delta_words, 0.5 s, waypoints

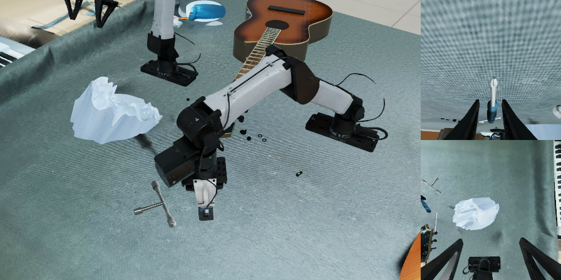R -320 419 960, -22 90 -39, -86 1 52, 95. L -9 702 627, 1 96 28, -100 3 -5, 39. Camera 716, 1 66 75, 100 -1 0

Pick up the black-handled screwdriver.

R close 48 L left 2 tipaway 0 close 35
